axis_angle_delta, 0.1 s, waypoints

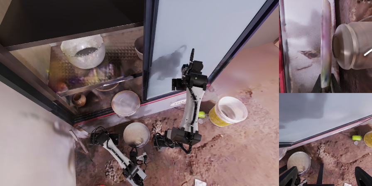R 272 -275 760, 49 -2 -87, -1 -100 1, 94. L -12 15 223, 98 -10 -18, -18 2 -98, 12. Camera -173 -33 1393, 52 2 -85, 3 -100 0

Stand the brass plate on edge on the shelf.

right position: 0.0 0.0 0.0
left position: -0.4 -0.2 3.7; rotation: 0.52 -0.85 0.13 0.5; gripper: 0.0
